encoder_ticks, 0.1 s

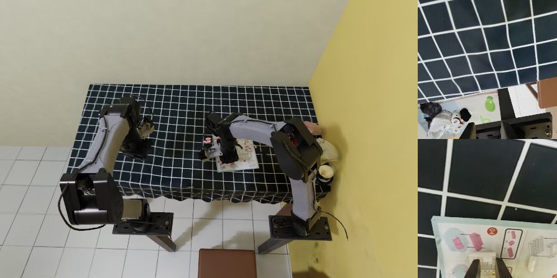R joints 45 115 80 -54 1 -58, 258 -21 20, 0 -1 -100, 98 22 0, 16. L joints 3 74 63 -78 1 18, 201 292 137, -1 0 -100, -25 -97 0, 26. Camera -174 30 879, 52 2 -85, 3 -100 -1
2559,3356,2955,1430,2057,1390,16,2077,2895,2762,1160,2057,2248,26

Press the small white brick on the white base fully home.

2559,3337,2984,1391,2056,1388,17,2077,2895,2762,1160,2057,2248,26
